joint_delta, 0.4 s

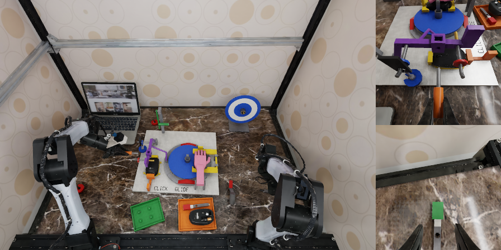R joints -13 86 43 -44 39 86, 199 -460 56, -12 -61 -79, -98 20 -1, 43. L joints 9 119 86 -69 51 108, 364 228 96, -1 -79 -62, -100 5 -4, 12. Camera -135 -54 879, 65 0 -76, -1 -100 0

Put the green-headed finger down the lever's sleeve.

R497510504508520495501 L500500500500500500488
